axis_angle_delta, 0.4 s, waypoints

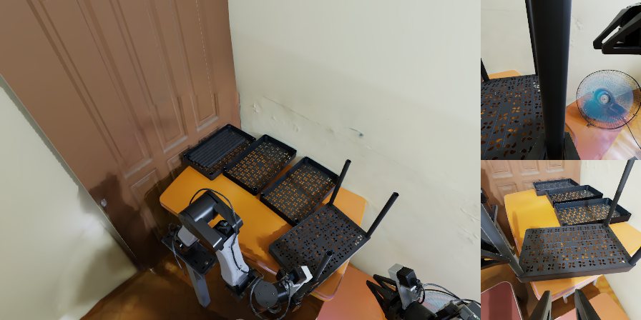R 205 -217 178, 32 88 -35, 94 -35 0, 25. L 133 -85 115, 86 -51 -8, -51 -86 -2, 16. Camera -221 -104 908, 54 44 -72, 63 -78 0

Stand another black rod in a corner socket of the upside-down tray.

right position: 0.0 0.0 0.0; gripper: 2.6
left position: 0.0 0.0 -1.0; rotation: 0.68 -0.15 -0.72 0.4; gripper: 0.0
